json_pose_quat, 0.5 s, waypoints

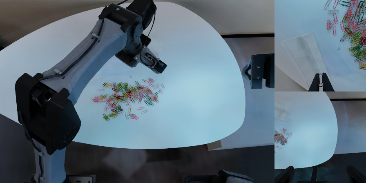R 270 -293 301, 47 -1 -88, 2 -100 2, 92. L 416 8 124, 24 -13 -96, -77 58 -27, 7. Camera 60 6 695, 37 0 -93, 0 -100 0
{"right": {"position": [0.270, -0.293, 0.301], "rotation": [0.007, 0.970, 0.014, 0.242], "gripper": 0.092}, "left": {"position": [0.416, 0.008, 0.124], "rotation": [0.080, -0.443, 0.885, -0.114], "gripper": 0.007}}

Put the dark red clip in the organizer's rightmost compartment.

{"right": {"position": [0.270, -0.292, 0.301]}, "left": {"position": [0.477, -0.050, 0.097], "rotation": [0.098, -0.447, 0.874, -0.162], "gripper": 0.000}}
